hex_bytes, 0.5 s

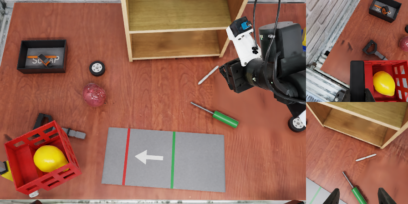R 194 605 338, -27 77 58, 91 0 42, 50. L -346 557 109, -25 81 53, 89 -2 46, 18. Camera 855, 0 93 37, 100 0 0

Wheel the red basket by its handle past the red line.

80080080080080080075B89150B81C94382E781FFF
